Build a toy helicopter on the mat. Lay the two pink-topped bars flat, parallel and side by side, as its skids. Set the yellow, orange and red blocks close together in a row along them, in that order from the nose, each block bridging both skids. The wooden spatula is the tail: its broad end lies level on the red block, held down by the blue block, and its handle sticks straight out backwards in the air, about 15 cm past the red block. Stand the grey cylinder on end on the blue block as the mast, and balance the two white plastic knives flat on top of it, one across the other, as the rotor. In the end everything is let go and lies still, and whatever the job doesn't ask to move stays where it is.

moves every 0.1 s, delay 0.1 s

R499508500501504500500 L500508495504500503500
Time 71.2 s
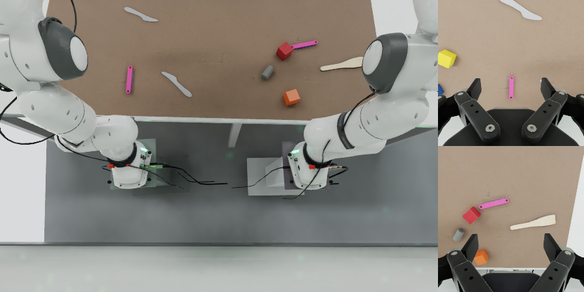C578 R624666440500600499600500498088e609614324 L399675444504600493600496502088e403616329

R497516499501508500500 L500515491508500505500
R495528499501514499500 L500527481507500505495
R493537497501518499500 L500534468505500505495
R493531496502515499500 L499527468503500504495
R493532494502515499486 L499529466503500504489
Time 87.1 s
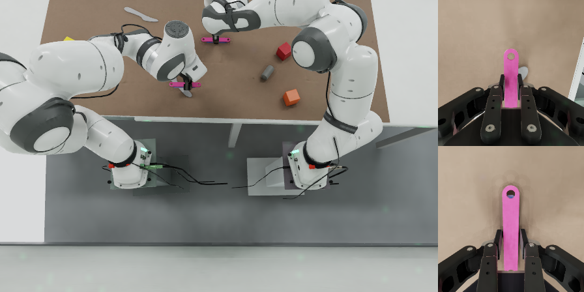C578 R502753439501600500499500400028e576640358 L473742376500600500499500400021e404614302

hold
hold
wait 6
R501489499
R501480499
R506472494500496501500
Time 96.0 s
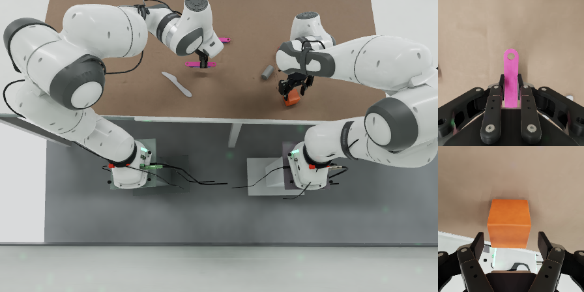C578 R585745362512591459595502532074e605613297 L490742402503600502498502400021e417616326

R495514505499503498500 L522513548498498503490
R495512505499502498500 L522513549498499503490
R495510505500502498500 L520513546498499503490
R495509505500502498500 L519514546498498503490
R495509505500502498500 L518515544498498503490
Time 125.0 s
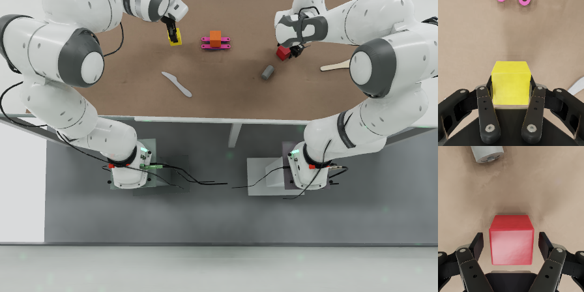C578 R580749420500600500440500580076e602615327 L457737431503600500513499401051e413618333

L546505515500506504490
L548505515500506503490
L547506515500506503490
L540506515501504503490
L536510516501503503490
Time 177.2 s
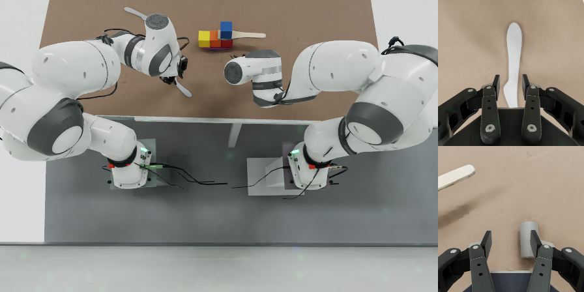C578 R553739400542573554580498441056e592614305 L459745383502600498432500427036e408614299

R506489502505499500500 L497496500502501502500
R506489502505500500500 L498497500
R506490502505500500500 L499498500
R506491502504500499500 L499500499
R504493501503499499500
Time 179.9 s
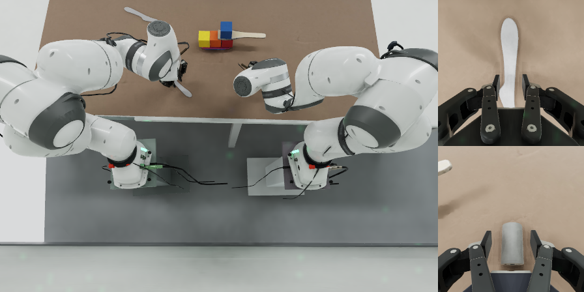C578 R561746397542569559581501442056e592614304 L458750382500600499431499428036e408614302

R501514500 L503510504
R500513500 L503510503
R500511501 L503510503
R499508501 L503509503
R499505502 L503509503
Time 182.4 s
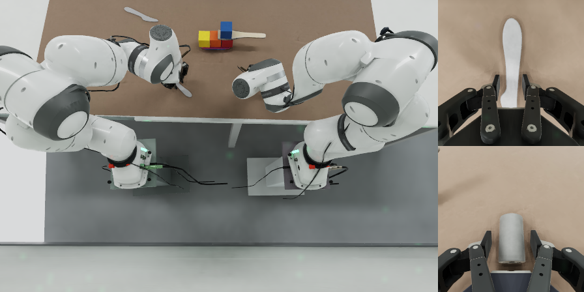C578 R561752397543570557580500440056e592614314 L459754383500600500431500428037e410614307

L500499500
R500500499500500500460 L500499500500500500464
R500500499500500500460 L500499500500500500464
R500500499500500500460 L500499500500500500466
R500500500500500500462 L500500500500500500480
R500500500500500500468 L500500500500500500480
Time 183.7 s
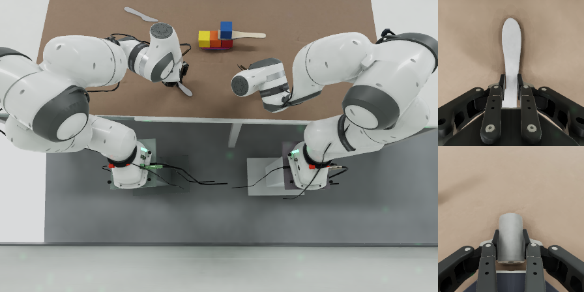C578 R560750396544572553578498437033e592614312 L460752384500600500431500428021e410614305

R481459518489504512490 L515440519
R482466516490504511490 L513447517
R481470515489504512490 L512450517
R479473513488505512490 L511451518
R481474512489505512490 L511454517
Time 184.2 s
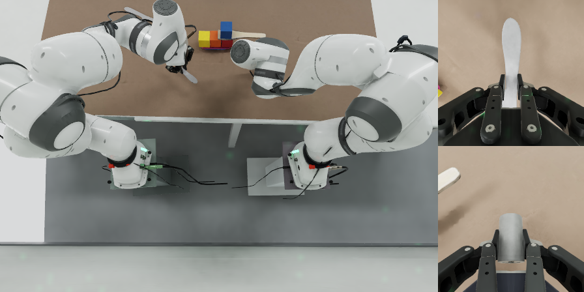C578 R555739402538584539573499431033e594613306 L467734391500600500431501428021e409614301

R481473513489505512490 L512453518
R480474513488505512490 L513452518
R481475512488505512490 L513455517
R479476512487505512490 L514455518
R477477513487505513490 L515455519
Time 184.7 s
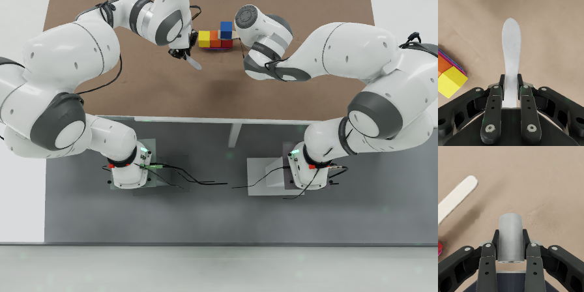C578 R549730407528592526566501425033e595613307 L472719398500600502431502427021e409614302

R476480513487505513490 L516459518
R473478516486505516490 L518458520
R470475518484506518490 L519457521497501500490
R468471520484507520490 L518460520497501500490
R467468523484508522490 L517464517497501501490
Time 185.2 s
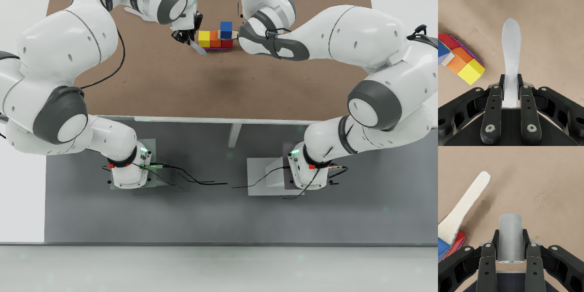C578 R543721411514598510558500418033e596613312 L477704404501600502431502427021e410614305

R466467524485508523490 L512475511497501501490
R466467524485507523490 L508485505
R467468525486507523490 L505491501
R467469526487507524490 L503494499
R468477527488507524490 L502493498
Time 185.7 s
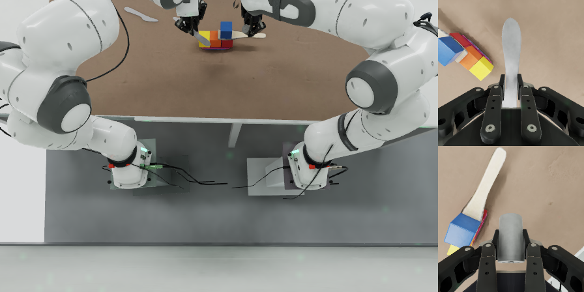C578 R532710418489599493546499411033e597614321 L480698408501600501431501427021e411614310

R468483527489507525490 L502493498
R469490526490508525490 L502493499
R469493526491508525490 L501496500
R470494528492508526490
R469494530494508526490
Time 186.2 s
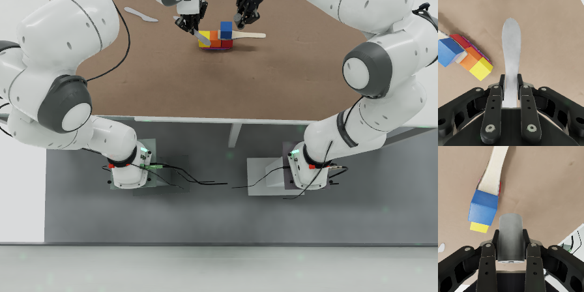C578 R522707424461590483534497406033e598617330 L481696408500600500431500428021e411614310

R472497531496508525490
R474499531497508524490
R480504526499507519490
R485509523501505514490
R490511518502503510490
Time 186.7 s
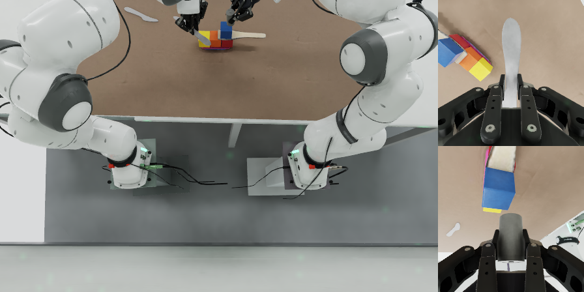C578 R514709430438576481525496403033e599620338 L481697408500600499431499428021e412614311

R493511515503502507490
R495506513503501506490
R495505511504501505490
R495504511504501505490
R495501511504501505490
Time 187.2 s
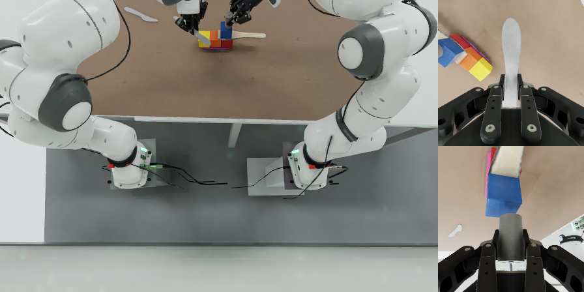C578 R513714432435574480524495403033e599621342 L481697408500600499431499428021e412614311

R495502510504501505490
R495502510505501505490
R495502510505502505490
R495502509504502505490
R496503508504501504490
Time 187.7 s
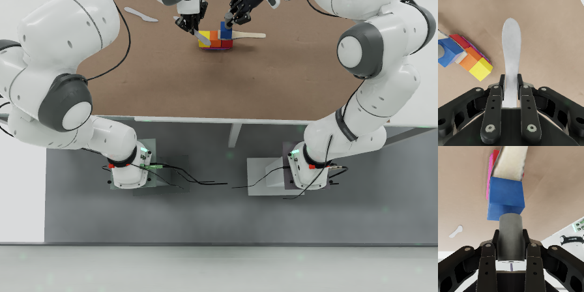C578 R513716433435573481524495403033e599622343 L481697408500600499431499428021e412614311

R496503508504501504490
R496503508504501504490
R496503508505501504490
R496502508505501504490
R496500507505501504490
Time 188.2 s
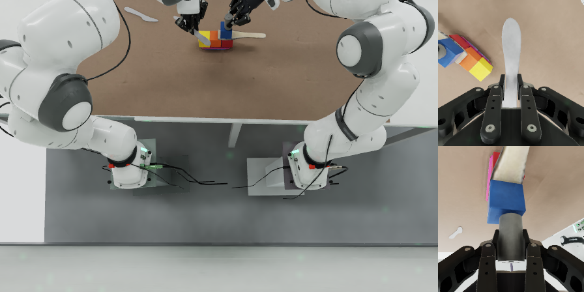C578 R513718433435573480524495403033e599622344 L481697408500600499431499428021e412614311

R497499507504501504490
R497499507504501504490
R497499507504501504490
R498499506503501503490
R499500504502501502490
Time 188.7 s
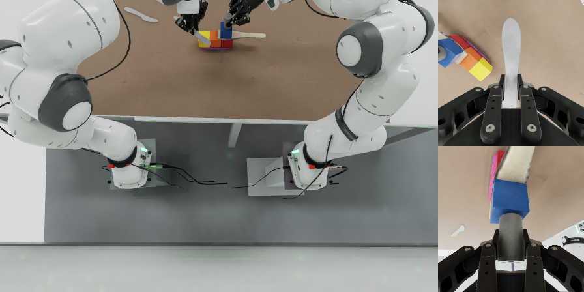C578 R512718434433572482523498403033e599622344 L481697408500600499431499428021e412614311

R499499502
hold
hold
hold
R500499500500500500520
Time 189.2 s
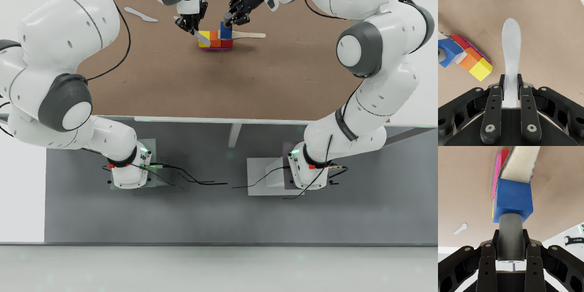C578 R512718435432572484523500403033e599622344 L481697408500600499431499428021e412614311

R500499500500500500520
R500499500500500500520
R500499500500500500512
hold
hold
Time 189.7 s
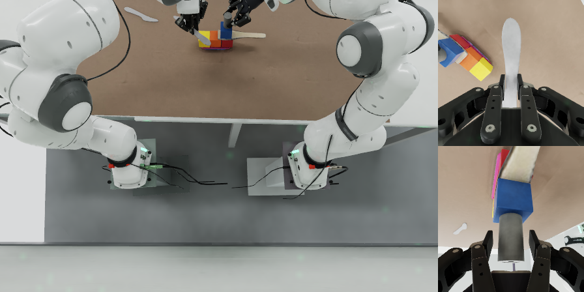C578 R512718435432572484523500403052e599622344 L481697408500600500431500428021e411614310

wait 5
R507493502
R513486503
R522472505
R529461506
R529450502
R526445499500499498500
R533458493500499493500
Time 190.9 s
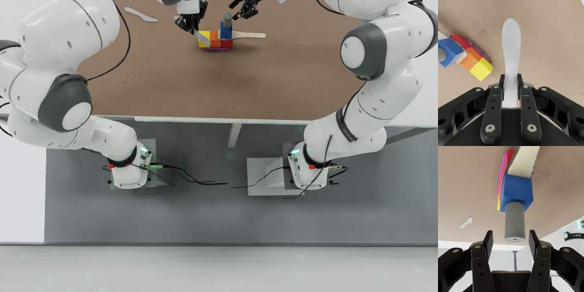C578 R518707438431571486522502402052e601620341 L481697408500600500431500428021e411614310

R541472488500500489500
R539487487499500488500
R545497486500500487500
R550504484500500485500
R551506483500501486500
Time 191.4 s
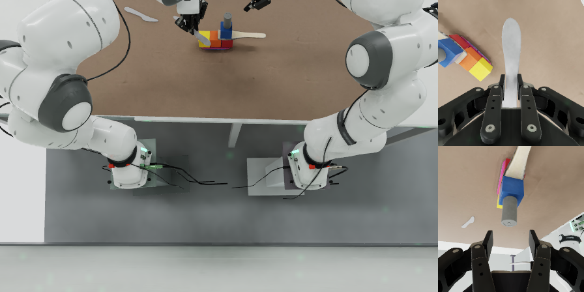C578 R529698437437576487523503403052e602617333 L481697408500600500431499428021e411614310

R554504481500501485500
R556503479500501484500
R553502480500501485500
R554502480500502485500
R555502480501502485500
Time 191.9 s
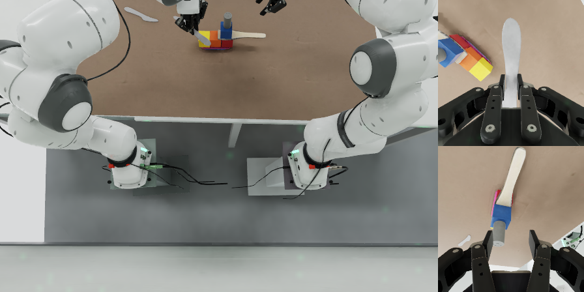C578 R545699434448585489524503403052e602615326 L481697408500600500431500428021e411614310

R553502480500502485500
R549501480500502486500
R544501482500502488500
R538501483500502489500
R534501484499502490500
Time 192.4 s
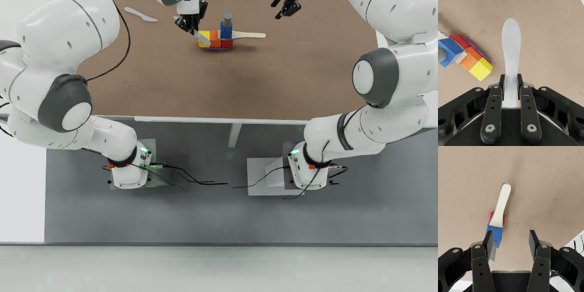C578 R559700430459591492524502403052e603614319 L481697408500600500431500428021e411614310

R528500486499502492500
R525500487499502493500
R524499488499502493500
R524499489499502493500
R524499489499501493500
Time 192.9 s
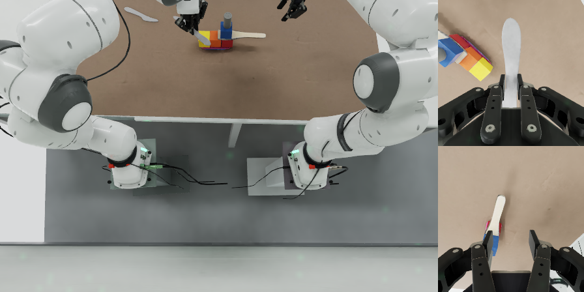C578 R564701428464593493524502403052e603613316 L480697408500600500431500428021e411614310

R524499489499501493500
R523499488499501493500
R520499489499502494500
R517499489499502495500
R515498490499502495500
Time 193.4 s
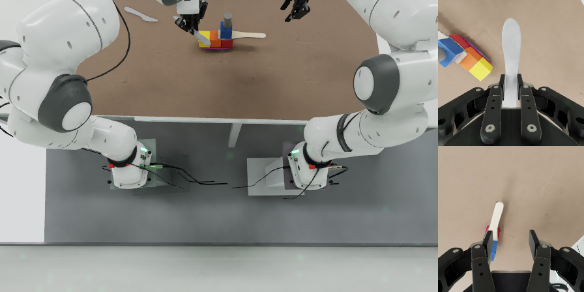C578 R567701428467594494524502403052e602613315 L480697408500600500431500428021e411614310

R514498490499501495500
R514498491499501495500
R514499491499501496500
R511498492498502497500
R507498494499502498500
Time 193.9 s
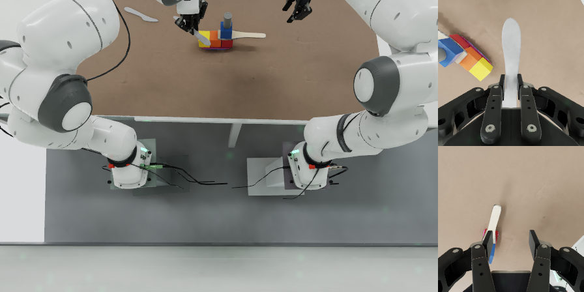C578 R570701426469595494524501403052e602613314 L480697408500600500431500428021e411614310

R504499497
hold
hold
hold
hold
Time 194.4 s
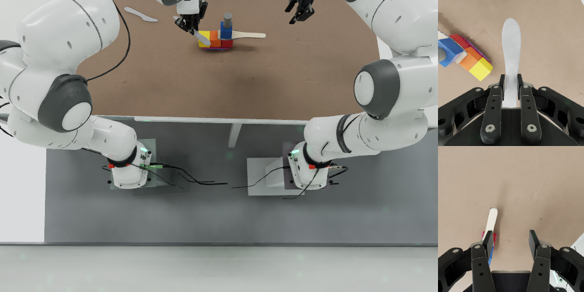C578 R571700425470595493522500403052e602613312 L481697408500600500431500428021e412614311

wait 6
L507500506
L514501512
L525502522
L536503530
L535504531
L539506536
R499500501 L541508539498497501490
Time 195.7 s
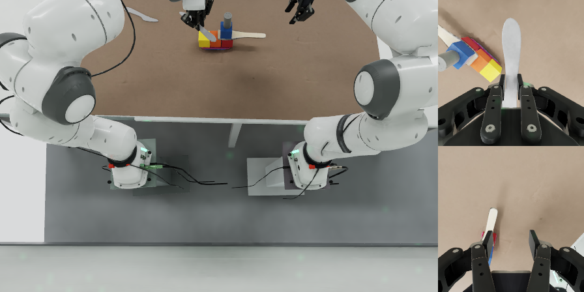C578 R571700425470595493522500403052e602613312 L487696412501600501429502429021e414614316

L540507537498497502490
L542506538498497502490
L544506538498497502490
L540505535498497502490
L540507535497497502490
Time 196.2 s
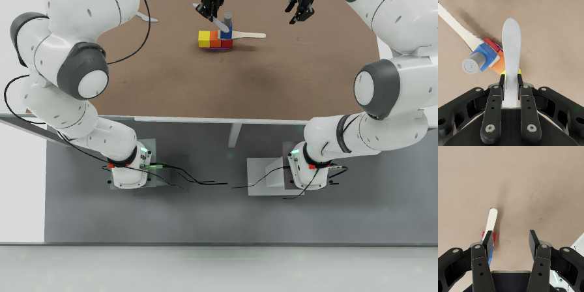C578 R571700425470595493522500403052e602613312 L499697423502600502429503430021e419618331

L537507534497497502490
L531507528497497503490
L526510524498496503490
L522513521498496503490
L516515517498496502490
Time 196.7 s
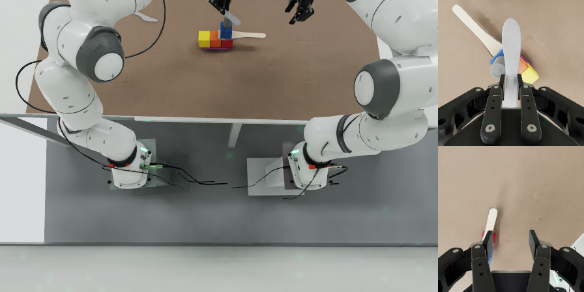C578 R571701425470595493522500403052e602613312 L510699431502600501429502430021e424624344

L512517513498496502490
L508516511499496503490
L506516509499496503490
L506514508500496502490
L506513508500496502490
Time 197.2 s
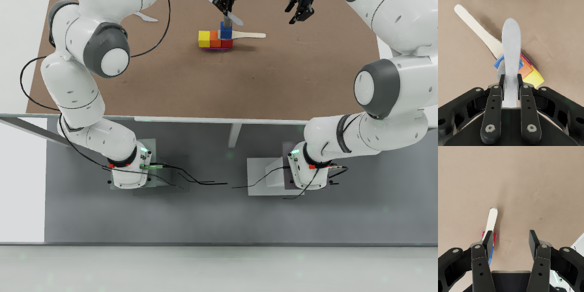C578 R571700425470595493522500403052e602613312 L512703433502600499429501430021e426627348

L506512508500496502490
L506512508500496502490
L506513508501496502490
L506513508501496502490
L505513508501496502490
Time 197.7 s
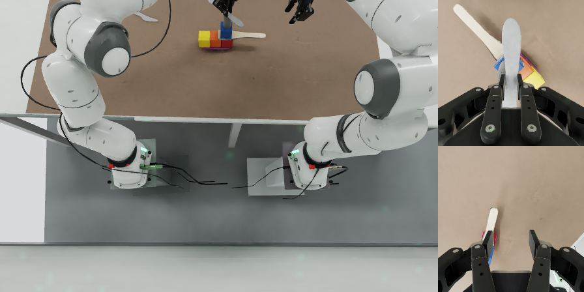C578 R571700425470595493523500403052e602613312 L512704433502600499429501430021e427627348

L504514507501496502490
L504513507501496502490
L503512506500496502490
L503511506500496502490
L503510506500496502490
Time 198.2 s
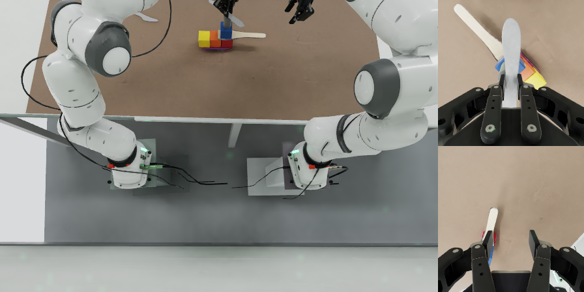C578 R571700425470595493523500403052e602613312 L513705434502600499429501430021e427628349

L503510506501496502490
L503510506501496502490
L503509505500497502490
L503506504
L503501504
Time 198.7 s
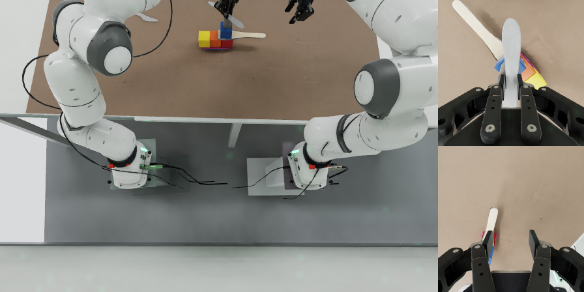C578 R571700425470595493523500403052e602613312 L513708434500600500431500428021e428628350

L502497504
L501496502
L499497500
L498498499
L498500498
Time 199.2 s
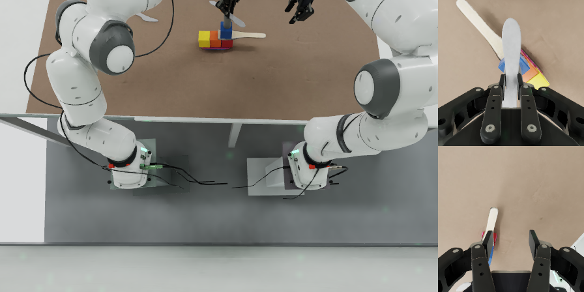C578 R571700425470595493523500403052e602613312 L514708436501600500431501427021e428629351

L499500498
hold
hold
hold
hold
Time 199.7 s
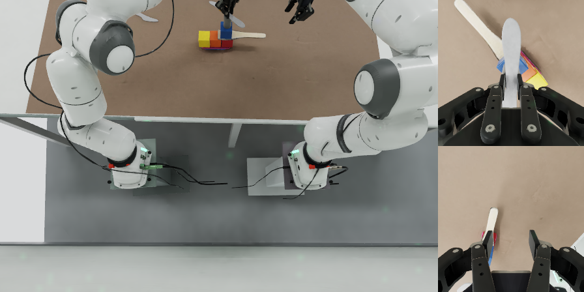C578 R571700425470595493523500403052e602613312 L514708435500600499431500427021e428629351

hold
L500500500500500500514
L500500500500500500511
L500500500500500500511
hold
hold
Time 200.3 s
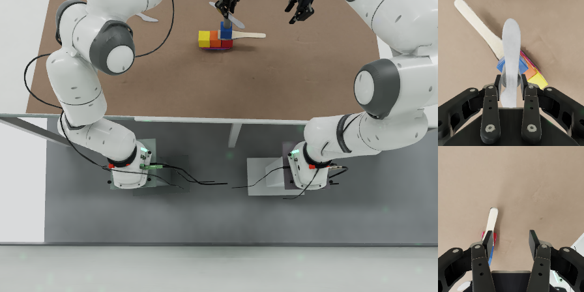C578 R571700425470595493523500403052e602613312 L514708435500600499431500427032e428629351

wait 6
L499490500
L499481501
L488476505
L477476508501499500500
L464485511500498500500
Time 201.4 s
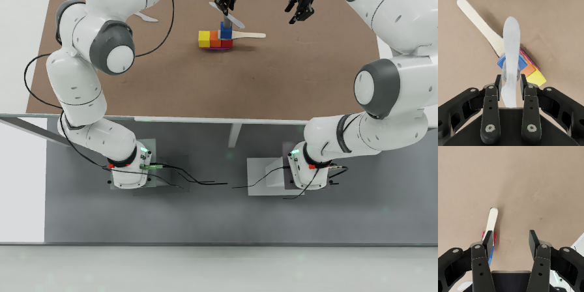C578 R571700425470595493523500403052e602613312 L512703436500600500432499427031e428629351

L454491512500498499500
L453495509500499499500
L451499506499499498500
L451501502499499498500
L455501499499499497500
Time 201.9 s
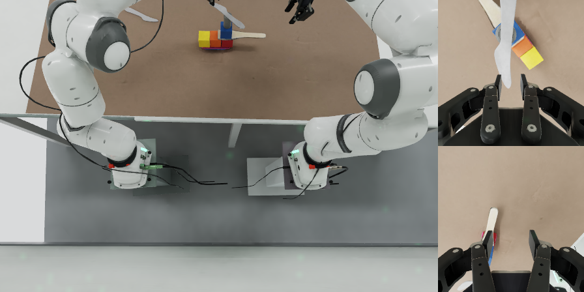C578 R571700425470595493523500403052e602613312 L498701445497600501436499423031e424628351

L455503500499499496500
L455506501500499496500
L459507500500499496500
L460512500500499496500
L461516499500499496500
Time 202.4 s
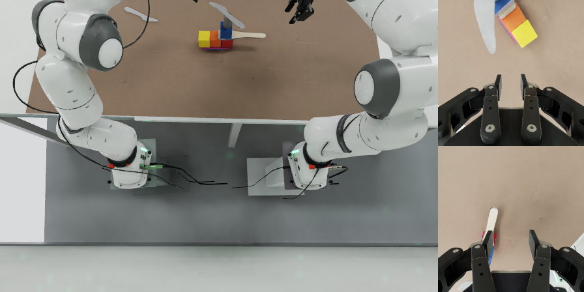C578 R571700425470595493523500403052e602613312 L481704451496600500439498421031e420626349

L463518499500499495500
L462520499500498495500
L460520500500498495500
L463518499500499496500
L462518499500499495505
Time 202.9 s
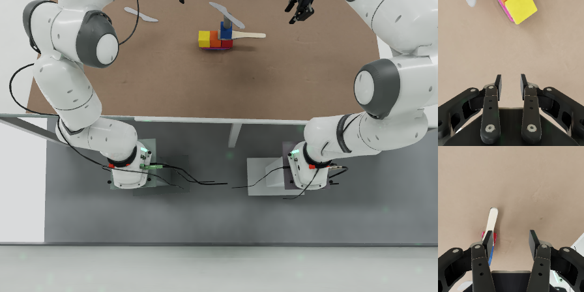C578 R571700425470595493523500403052e602613312 L467712456496600499443497418031e416626350

L463518500501499495500
L464518500501499495500
L463519500501498495500
L463520501500498495500
L466519502500498495500
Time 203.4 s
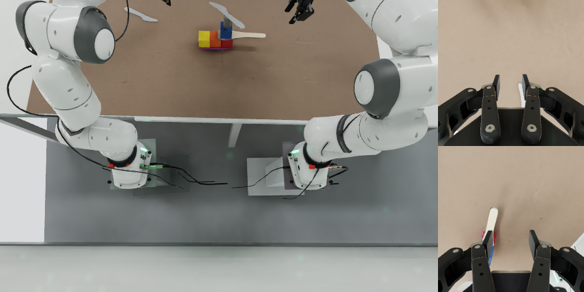C578 R571700425470595493522500403052e602613312 L452719460496600499446497416036e413626351

L466521504501498495500
L466523506501498495500
L468524506501499495500
L467525507500499495500
L466526508500498495500
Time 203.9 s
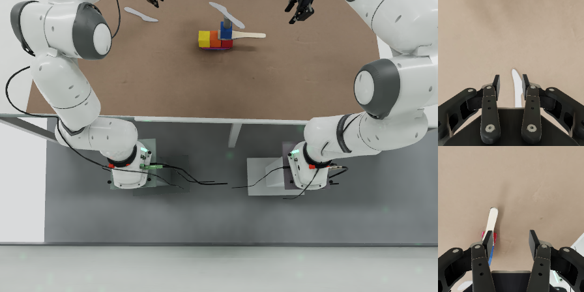C578 R571700425470595493522500403052e602613312 L438726464495600499449497414036e410627353

L468524508501498495500
L467524509501498494500
L466524510501498494500
L468522510501498494500
L471520510501499495500
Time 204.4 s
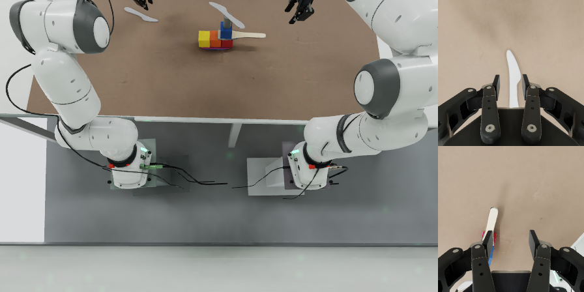C578 R571700425470595493522500403052e602613312 L423735469495600499453497412036e407629357

L476517510501499495500
L482514509502499495500e486506508
L486511509502499495500e487505506
L490508507502500495500
L490506507502501496500
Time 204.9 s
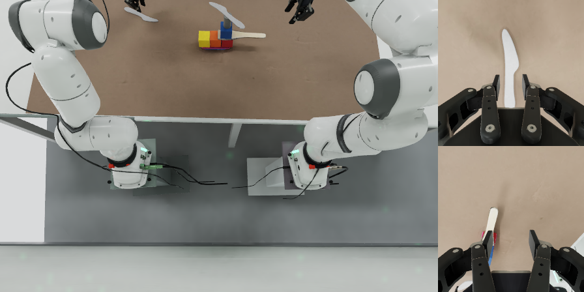C578 R571700425470595493522500403052e602613312 L414741471497600498456497410036e404632361

L492505507502501496500
L493505506502501496500
L493505506502501496500
L493505506502501497500
L492505506502501497500
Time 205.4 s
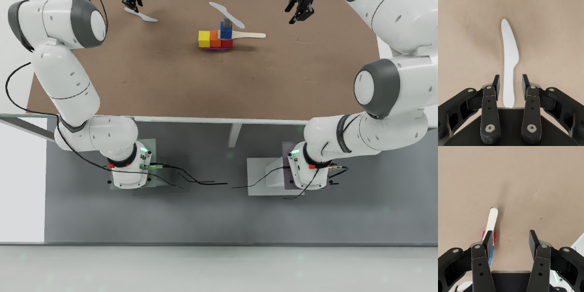C578 R571700425470595493522500403052e602613312 L411743473497600498457497410036e403633362

L494504505502501497500
L496503504502502497500
L497502504502502497500
L498501503502502497500
L498500503502502497500
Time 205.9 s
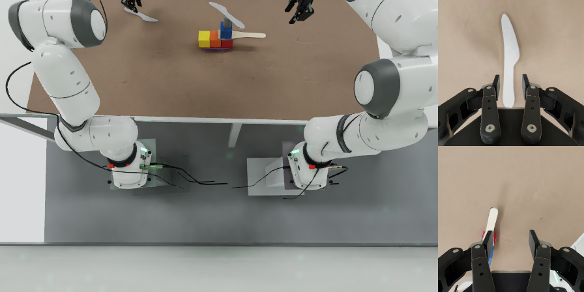C578 R571700425470595493522500403052e602613312 L410744473497600498457497410036e402634363

L498500503502502497500
L499501502501501497500
L501501500501500497500
L503501499
L504501499
